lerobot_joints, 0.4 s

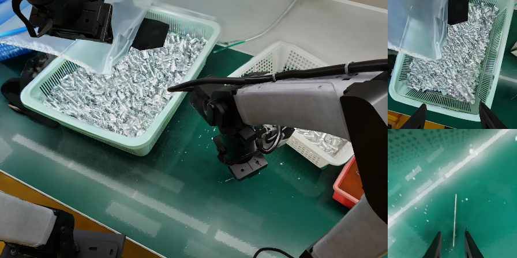R joints 40 93 51 -50 12 99, 212 -95 31, 11 -17 -98, -85 -53 0, 26. L joints -7 80 92 -75 0 -1, 310 196 275, 45 -5 -89, -9 -100 1, 62. Camera -105 -29 611, 57 6 -82, 10 -99 0
{"right_j1.pos": 40.4, "right_j2.pos": 92.7, "right_j3.pos": 51.0, "right_j4.pos": -50.5, "right_j5.pos": 12.1, "right_j6.pos": 98.7, "right_grip.pos": 28, "left_j1.pos": -6.7, "left_j2.pos": 80.2, "left_j3.pos": 91.5, "left_j4.pos": -74.7, "left_j5.pos": -0.1, "left_j6.pos": -1.4, "left_grip.pos": 67}

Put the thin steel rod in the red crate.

{"right_j1.pos": 40.6, "right_j2.pos": 94.2, "right_j3.pos": 48.4, "right_j4.pos": -47.3, "right_j5.pos": 12.0, "right_j6.pos": 99.5, "right_grip.pos": 28, "left_j1.pos": -6.7, "left_j2.pos": 80.2, "left_j3.pos": 91.5, "left_j4.pos": -74.7, "left_j5.pos": -0.1, "left_j6.pos": -1.4, "left_grip.pos": 67}
